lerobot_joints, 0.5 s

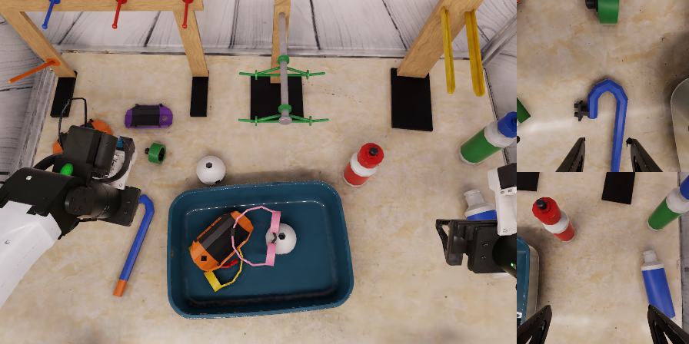R joints -11 62 63 -59 -8 -13, 266 -336 217, 55 3 -83, 6 -100 0, 93. L joints -10 90 67 -55 -4 1, 317 260 104, 21 2 -98, -19 -98 -6, 44. Camera 154 -4 754, 34 1 -94, 2 -100 0
{"right_j1.pos": -11.4, "right_j2.pos": 61.7, "right_j3.pos": 63.0, "right_j4.pos": -59.3, "right_j5.pos": -7.9, "right_j6.pos": -12.7, "right_grip.pos": 100, "left_j1.pos": -10.2, "left_j2.pos": 90.4, "left_j3.pos": 66.9, "left_j4.pos": -54.7, "left_j5.pos": -3.6, "left_j6.pos": 1.4, "left_grip.pos": 47}

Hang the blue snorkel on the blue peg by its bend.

{"right_j1.pos": -11.7, "right_j2.pos": 61.1, "right_j3.pos": 63.8, "right_j4.pos": -62.5, "right_j5.pos": -9.1, "right_j6.pos": -13.5, "right_grip.pos": 100, "left_j1.pos": -11.3, "left_j2.pos": 91.0, "left_j3.pos": 68.0, "left_j4.pos": -64.7, "left_j5.pos": -1.4, "left_j6.pos": 2.2, "left_grip.pos": 47}
